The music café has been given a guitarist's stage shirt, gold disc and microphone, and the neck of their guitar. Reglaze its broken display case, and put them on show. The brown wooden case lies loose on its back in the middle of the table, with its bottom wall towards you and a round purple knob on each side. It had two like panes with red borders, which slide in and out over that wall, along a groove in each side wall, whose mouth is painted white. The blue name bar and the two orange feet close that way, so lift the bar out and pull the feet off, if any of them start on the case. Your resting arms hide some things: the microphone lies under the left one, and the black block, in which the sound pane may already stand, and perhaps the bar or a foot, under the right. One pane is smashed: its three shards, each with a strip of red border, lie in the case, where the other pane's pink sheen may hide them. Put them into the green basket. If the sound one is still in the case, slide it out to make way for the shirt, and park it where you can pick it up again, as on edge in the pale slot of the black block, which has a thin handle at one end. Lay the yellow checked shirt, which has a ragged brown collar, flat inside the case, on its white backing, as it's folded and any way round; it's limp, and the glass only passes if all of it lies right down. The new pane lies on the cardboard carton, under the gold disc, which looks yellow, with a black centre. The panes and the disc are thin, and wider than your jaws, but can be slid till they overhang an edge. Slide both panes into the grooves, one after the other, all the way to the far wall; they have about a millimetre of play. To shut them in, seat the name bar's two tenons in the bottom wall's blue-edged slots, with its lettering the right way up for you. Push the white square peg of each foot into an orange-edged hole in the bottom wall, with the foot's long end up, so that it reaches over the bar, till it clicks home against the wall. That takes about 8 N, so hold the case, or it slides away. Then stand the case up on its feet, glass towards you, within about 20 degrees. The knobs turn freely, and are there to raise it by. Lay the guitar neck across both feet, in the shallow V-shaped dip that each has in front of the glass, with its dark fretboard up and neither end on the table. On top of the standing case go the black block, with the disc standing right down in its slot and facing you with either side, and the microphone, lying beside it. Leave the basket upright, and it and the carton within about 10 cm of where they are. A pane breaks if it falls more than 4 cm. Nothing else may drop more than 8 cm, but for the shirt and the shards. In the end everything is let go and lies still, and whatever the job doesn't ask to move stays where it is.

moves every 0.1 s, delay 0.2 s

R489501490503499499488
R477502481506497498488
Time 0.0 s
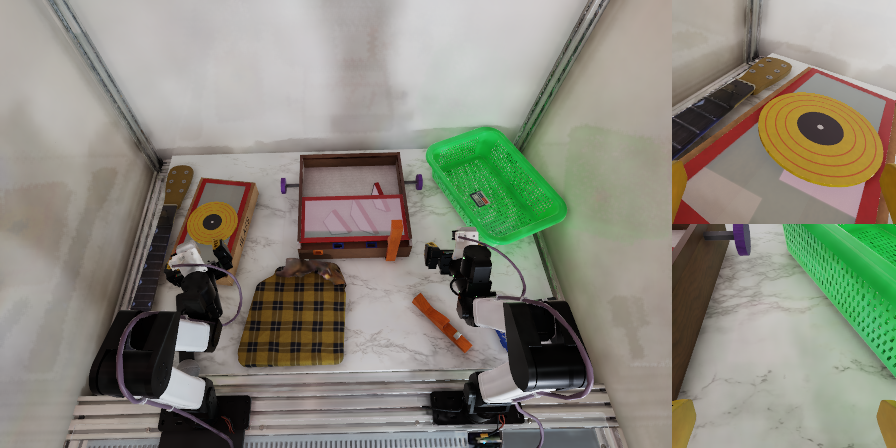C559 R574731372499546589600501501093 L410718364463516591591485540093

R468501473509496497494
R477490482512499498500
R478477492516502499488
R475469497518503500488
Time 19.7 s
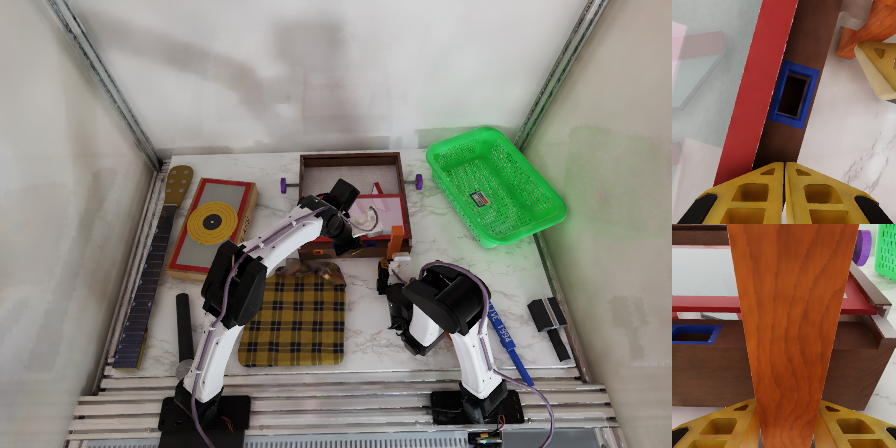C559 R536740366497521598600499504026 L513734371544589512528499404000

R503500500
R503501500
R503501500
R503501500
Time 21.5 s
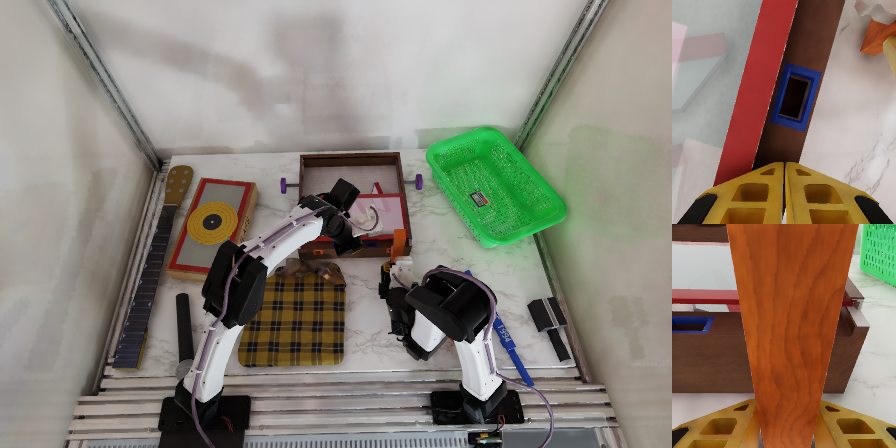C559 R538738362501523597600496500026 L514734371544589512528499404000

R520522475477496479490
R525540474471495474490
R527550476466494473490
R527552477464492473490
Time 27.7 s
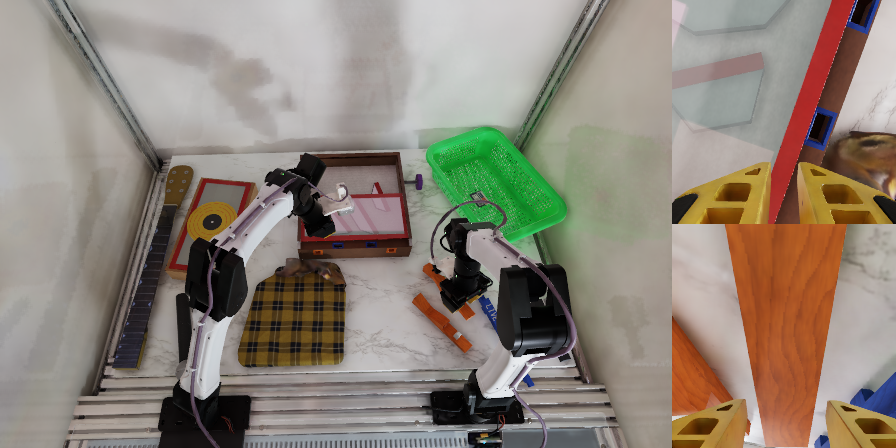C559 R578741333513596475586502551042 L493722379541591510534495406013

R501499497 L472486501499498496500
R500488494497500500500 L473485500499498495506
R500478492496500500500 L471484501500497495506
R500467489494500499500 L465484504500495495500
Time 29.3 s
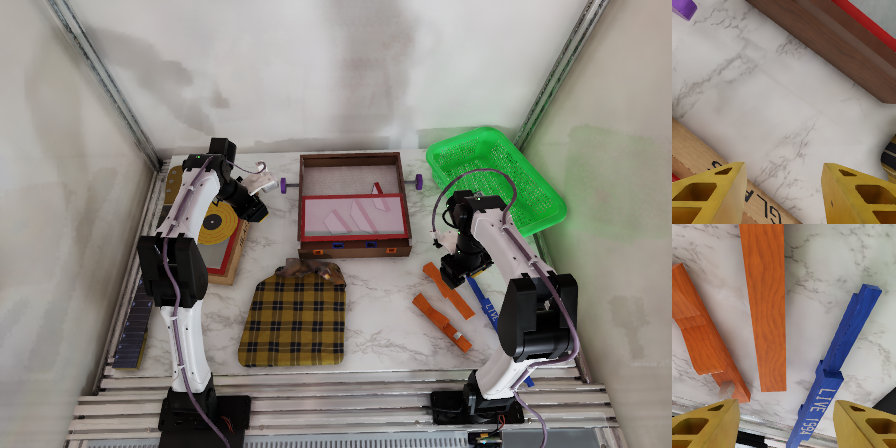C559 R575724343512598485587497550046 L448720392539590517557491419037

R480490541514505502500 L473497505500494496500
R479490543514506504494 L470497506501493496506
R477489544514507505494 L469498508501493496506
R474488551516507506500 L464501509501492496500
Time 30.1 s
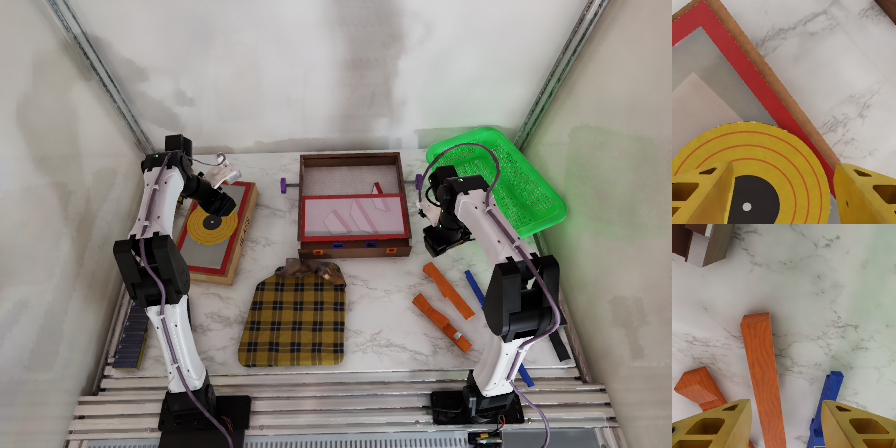C559 R566721363509600502590491543034 L425718396536590526570493429049

R476490544514507507500 L469501510503492497500
R476490544514507507494 L469501509504491497507
R475489547515507507494 L468500508504490497507
R471489554517508508500 L464500510505488497500
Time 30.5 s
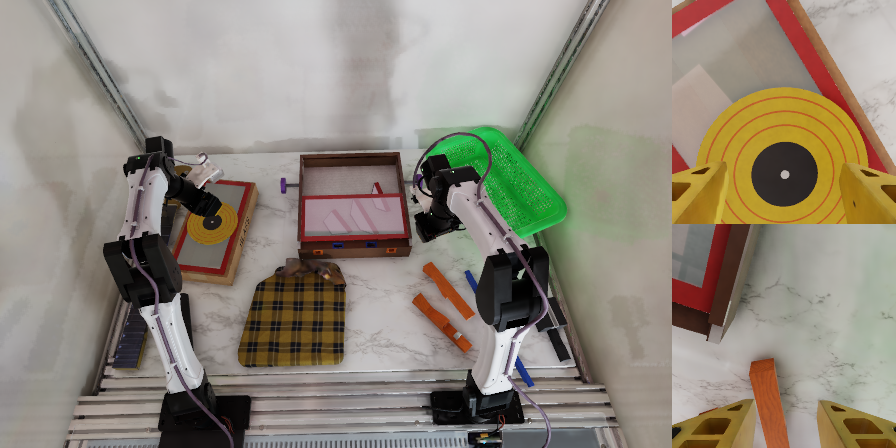C559 R561720373506599510592491537029 L415719397533590529576493436054

R474490546515506507500 L470501509505490497500
R474491546516506507495 L481501509504493497500
R473490549517507507495 L494502509503496497500
R469490555519507507500 L501502508503498497500
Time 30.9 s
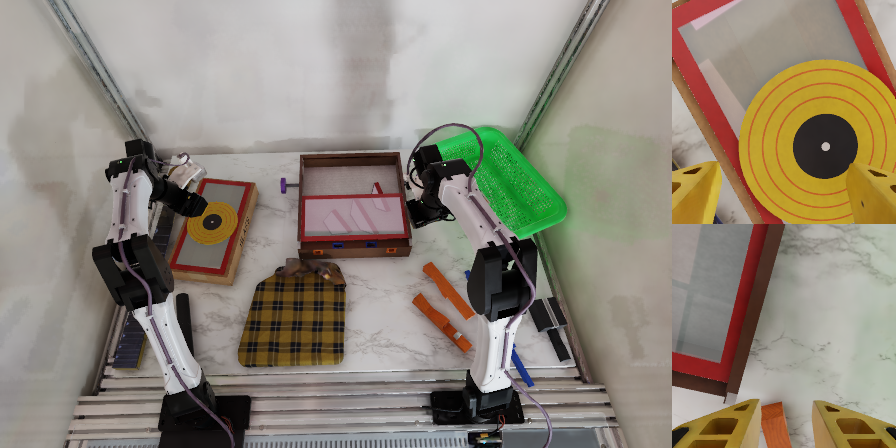C559 R555720384502598519595492531023 L403718398530589535582495443059

R473489548517506507500 L502502508503498497500
R472490548518506506494 L502502508503499497500
R471489549519506507494 L502502507503499497500
R466489555521506507500 L502502506502499497500
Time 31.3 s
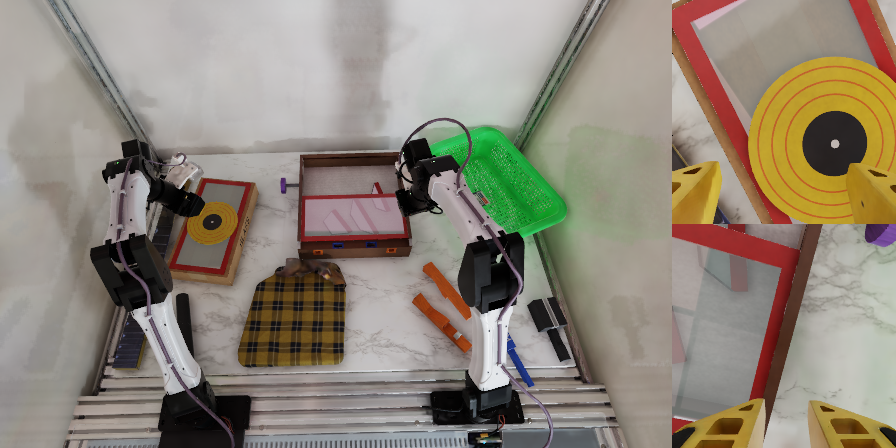C559 R548721394499596528596493527019 L403719398530589535583495444059

R471488547518505506500 L502503504
R470487547519505506495 L502504501
R469485548521506506495 L501504499
R465485553523506506500 L501502499
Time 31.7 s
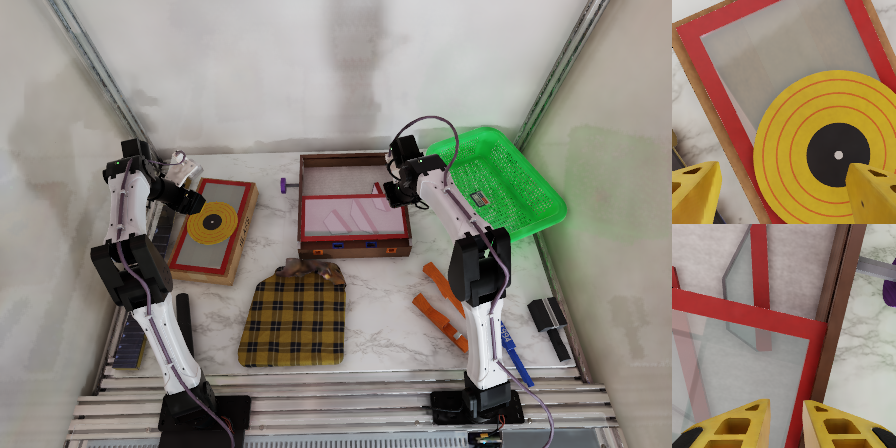C559 R540723403495593538597495524014 L404718400531587538583494445059

R470485545520505505500 L500501499
R467485543520505505500
R465484541521505505500
R461483543522505506500
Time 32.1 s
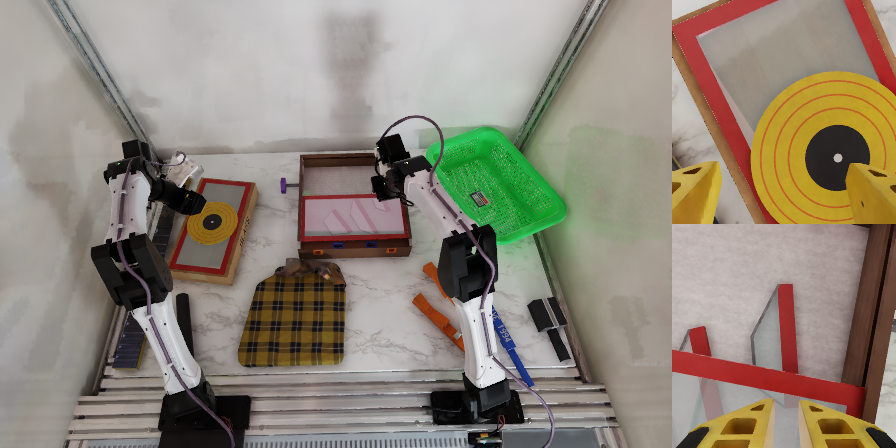C559 R532725412493588547597496522012 L404719400532587538583494445059

R467483537519505506500
R470483532518504506489
R475482529517505506489
R476481528516505505500
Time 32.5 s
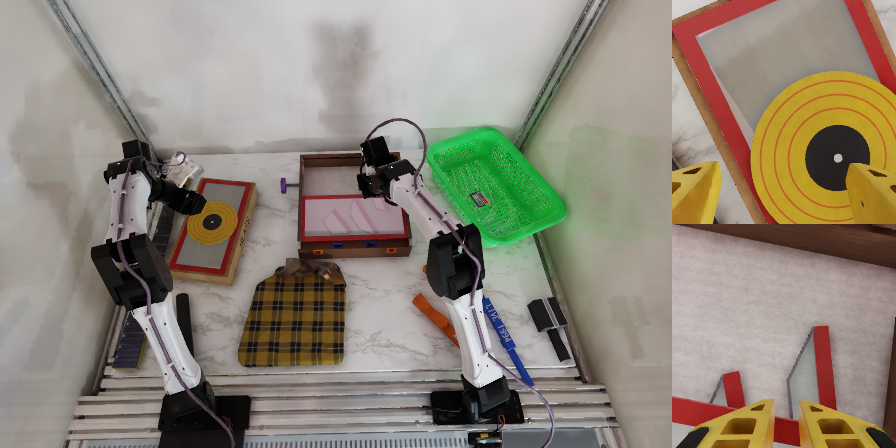C559 R523726417492583554598496521007 L404719400532587537583494445059

R475482526515504505500
R477483524514503505500
R480483521513503505500
R483481521513504505500
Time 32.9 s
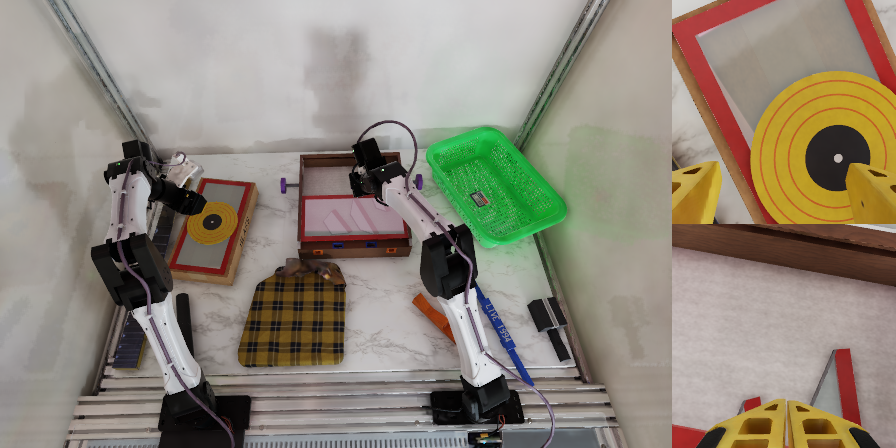C559 R518727420491580559598496521000 L404719400532587537583493445059

R483480522514504505500
R483481522513504505500
R482481521513503505500
R485482520512503505500
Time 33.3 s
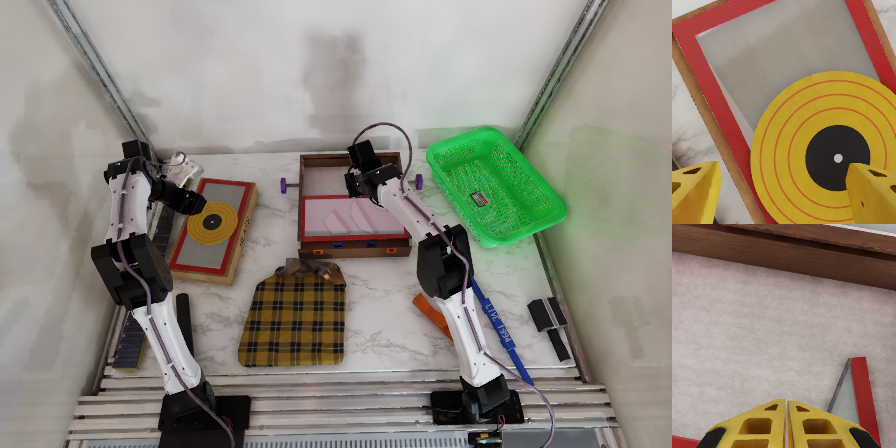C559 R515727421490579561598497520000 L404719400532587537583493445059

R488481518511503504500
R490480517511503504500
R491480517511503504500
R491481516511503504500
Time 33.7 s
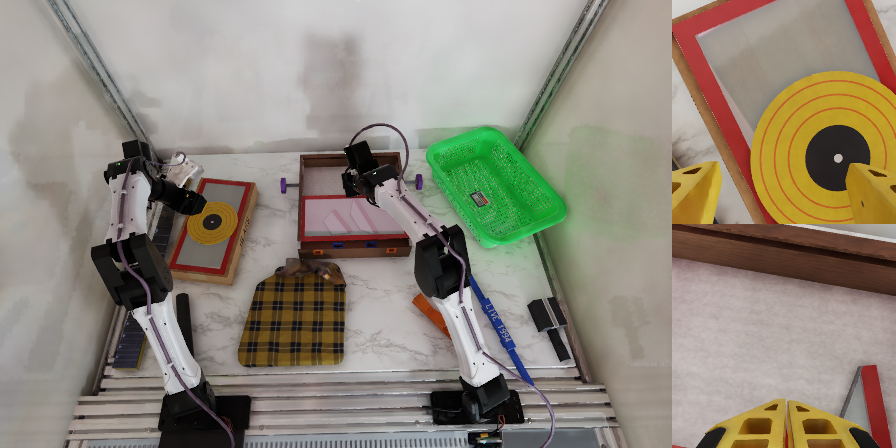C559 R514728422489578562598497520000 L404719400532587537583493445059

R491481516510503504500
R492483514509503504500
R494487511507502503500
R497493506504501502500
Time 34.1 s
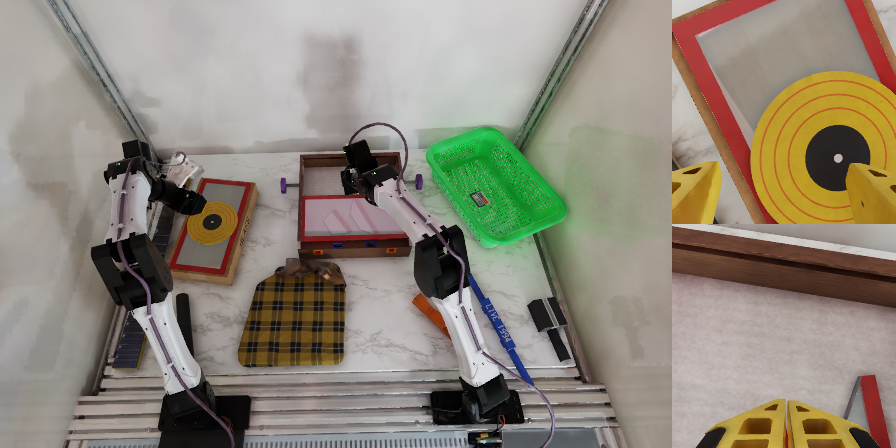C559 R512725424489574566598498518000 L404719400532587537583493445059

R499497503
hold
hold
hold
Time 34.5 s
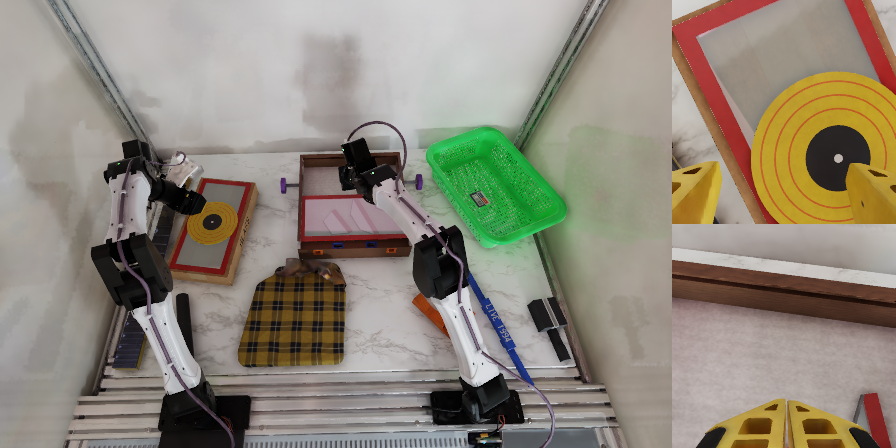C559 R511723426489571569598499517000 L404719400532587538583494445059

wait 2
R499508503502500501500 L497512504503500501500
R497515507504500502500 L495525509505500502500
R498529504503500501500 L495535505503500501500
R501542499 L496535503
R503544494496500498500 L496527503503500501500
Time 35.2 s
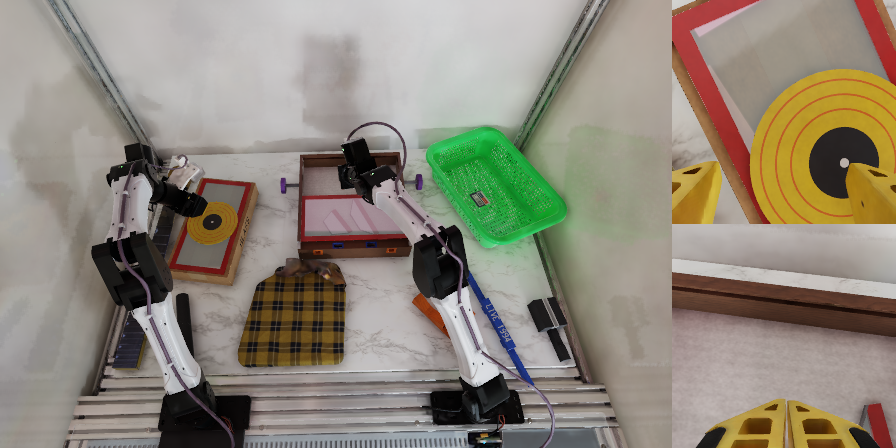C559 R510723428487568572599500517000 L404724400532587537583493445059

R503537492495500498500 L496524501502500501500
R503526486493499498500 L496514501
R505520478490499497500 L497512499501500500500
R505516469486498496500 L497509500
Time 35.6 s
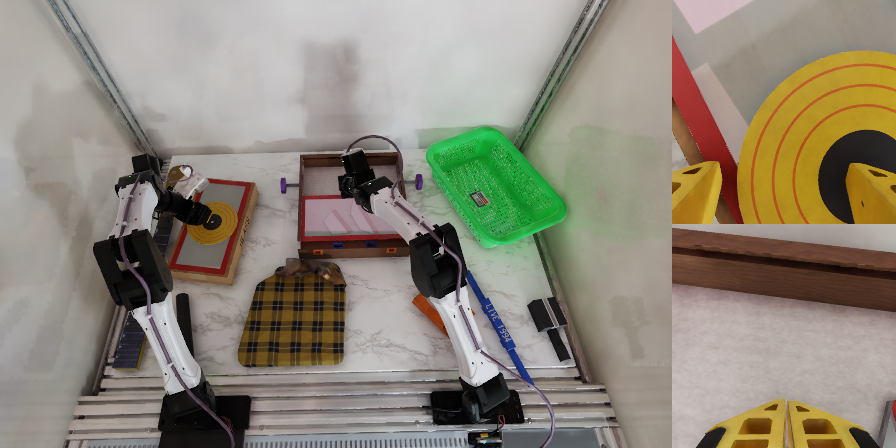C559 R511734427488570570599499517000 L404731399532587537583493445059

R505515459483497495500 L496506502502500501500
R506515449479496494500 L501506499
R506515441476496493500 L506505497
R506515437474495493500 L511505492
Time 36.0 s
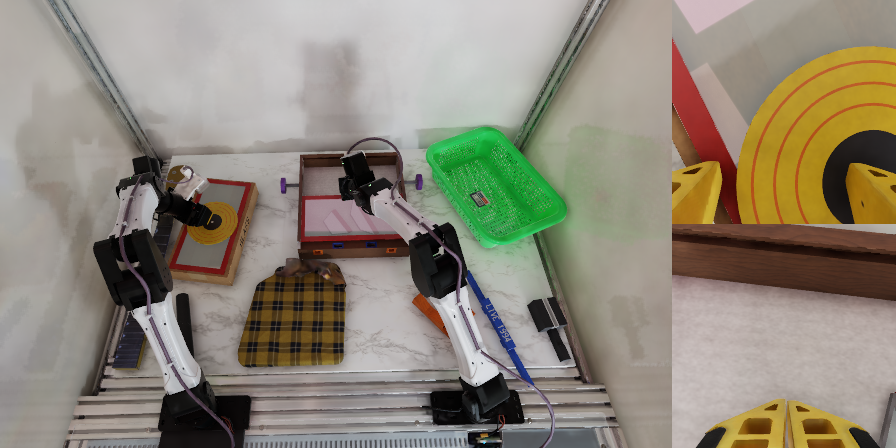C559 R511735426489572569599500516000 L404732400532587537583493445059

R507515435473494493500 L516503488
R508515434473494493500 L519503484
R508514433473494494500 L524504482
R507512437475495494500 L527504481
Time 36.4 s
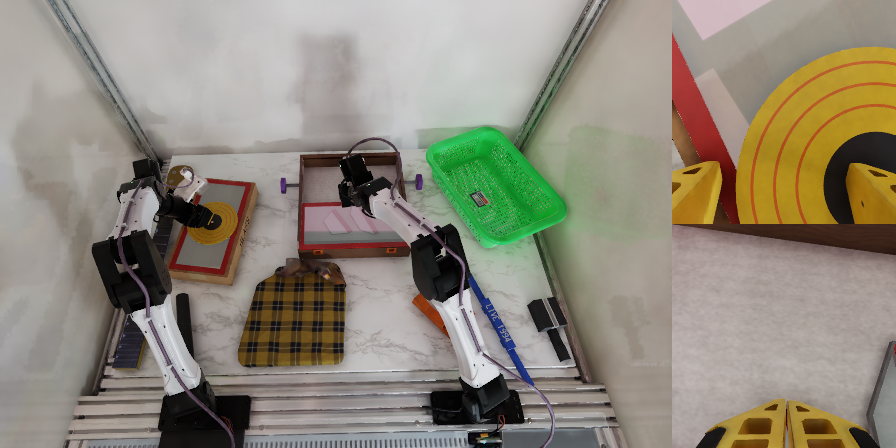C559 R511735417491579560598498518000 L404733399531586541584495446059

R506510440476495495500 L528504480
R506509449480495495500 L527504479497500501500
R506509455482496496500 L526504479497500502500
R506509460484496497500 L524504478497500502500
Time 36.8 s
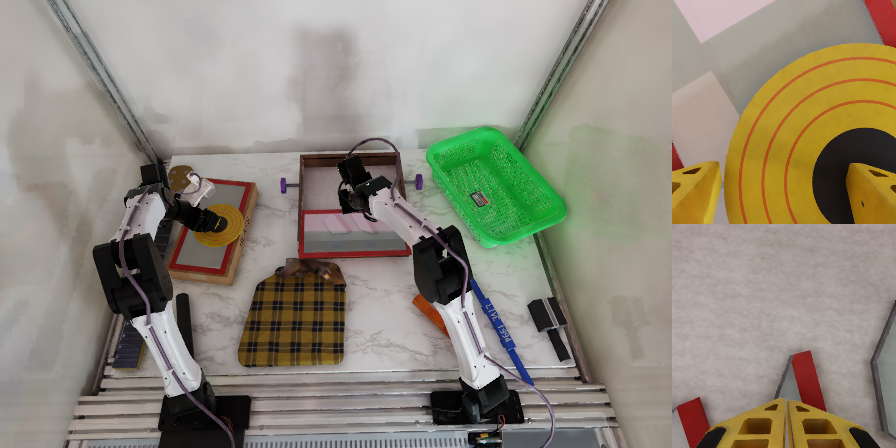C559 R512735409492585551598497520000 L411733395532585541583495445060

R506509462485496497500 L523504478496500502500
R506509463485496497500 L518504478495500501500
R506509463485496497500 L513503478493500500500
R506509466486497497500 L508491480493500500500
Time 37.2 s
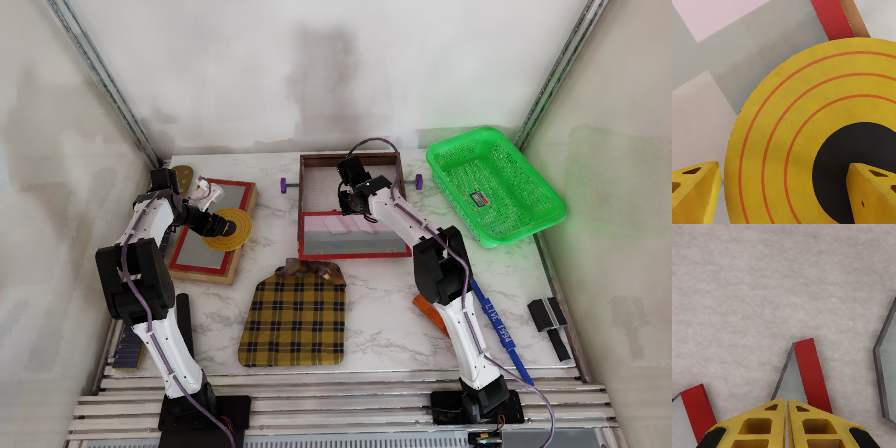C559 R512735407492587549598498520000 L417733392532586540583494445060

R506509473489498496500 L505478481493500500500
R506508481492499496500 L505478482493500501500
R506506488494499497500 L504470489497500501500
R506504494497500497500 L503466495501500502500
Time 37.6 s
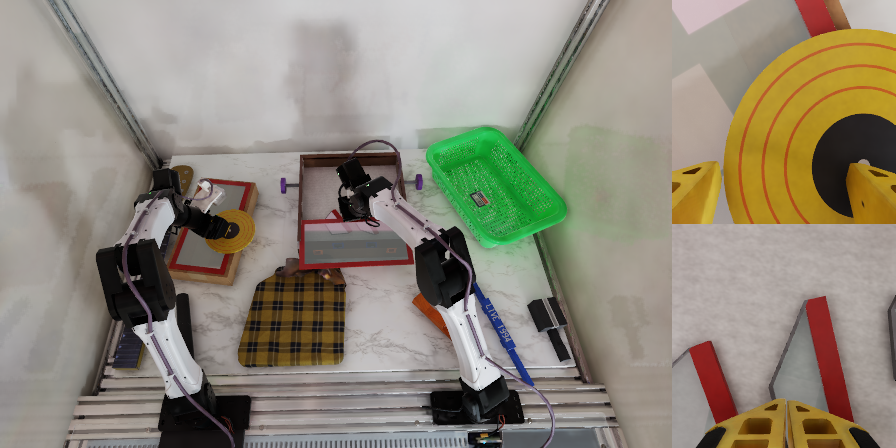C559 R512737401491591541597499523000 L418732389534588535583490446060

R504501499 L502463498503500503500
R503499503 L502463499504500503500
R501497505 L502465499504500503500
R500497505 L502467498504500503500
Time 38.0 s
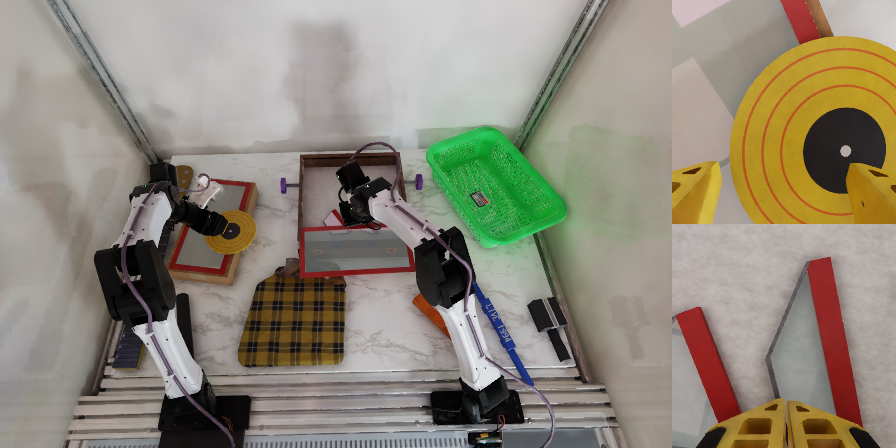C559 R513738398493593536597498523000 L417727389534588534583489446060

R500497505 L502469498504500503500
R500497505 L502470498504500503500
R500497505 L502470498504500503500
R500498504 L502470499505500503500
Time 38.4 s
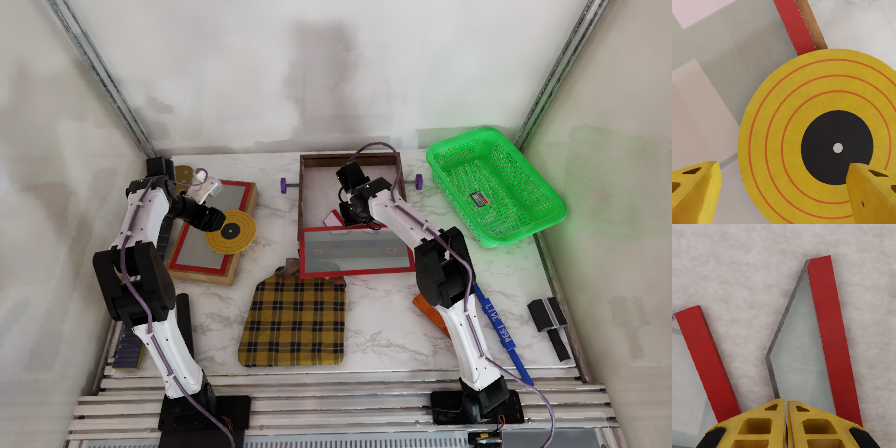C559 R513738398493593536597498524000 L417723389534588534583489446060

R500498504 L502473498504500503500
R500498504 L502475497504500503500
R500498504 L502477497504500503500
R500498504 L502479497504500503500
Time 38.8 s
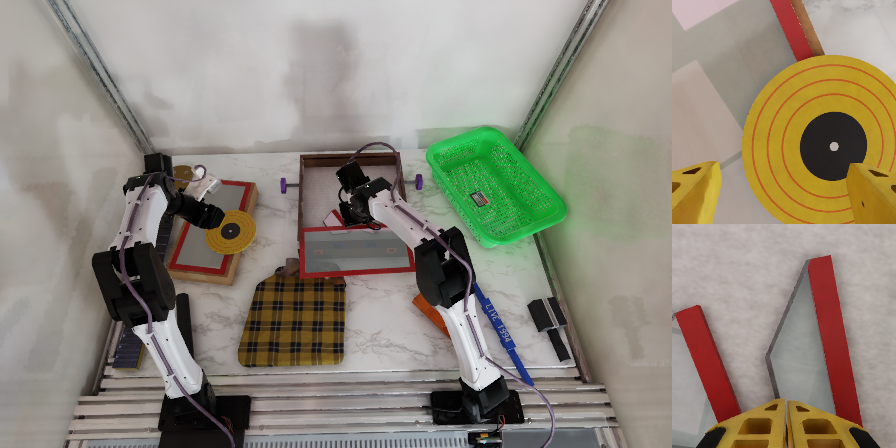C559 R513738398493593536597498524000 L417721390534588534583490446060

R500498503 L502479498504500503500
R500498503 L502479498505500503500
R499498503 L502481499505500503500
R499498503 L502487499503500502500
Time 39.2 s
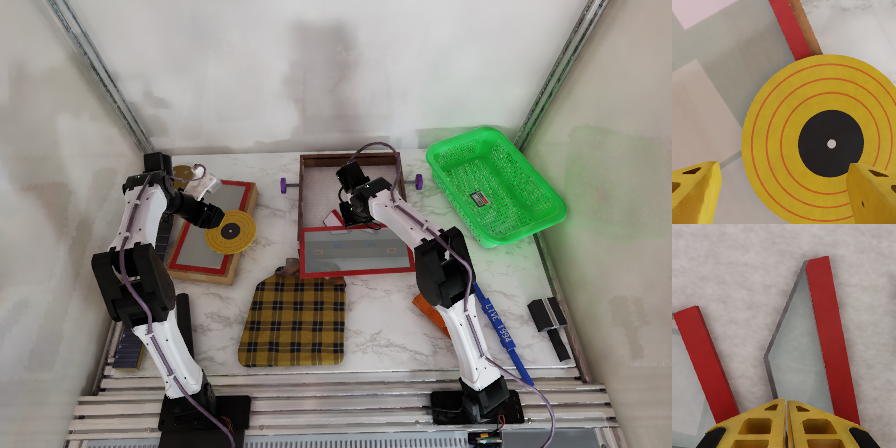C559 R513738398494593537597497524000 L417719389533588535583491445060

R499498503 L501498499
R499498502 L500506499
R499498503 L499507499
R499498502 L500506500
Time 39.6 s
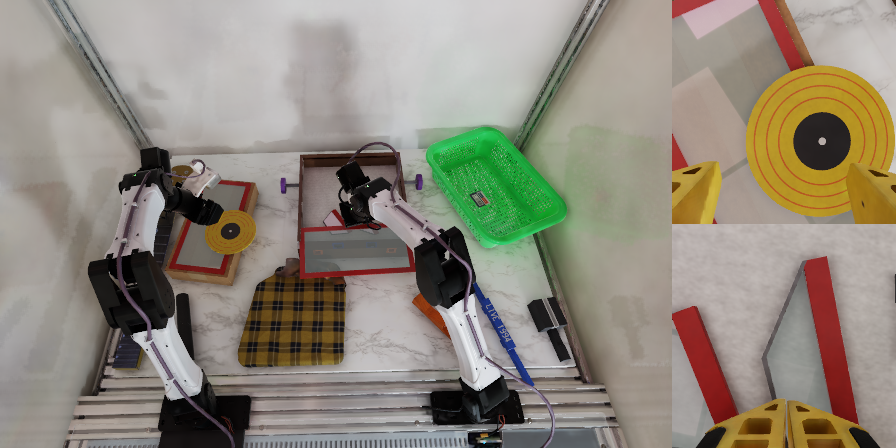C559 R513738398494593537597497523000 L418714389531587539583495445060

R499498502 L500506500
R499498502 L500506500
R499498502 L500506500
R499499502 L500506500
R499499502 L500506500
R499499501 L500506500
L500505500
L500505500
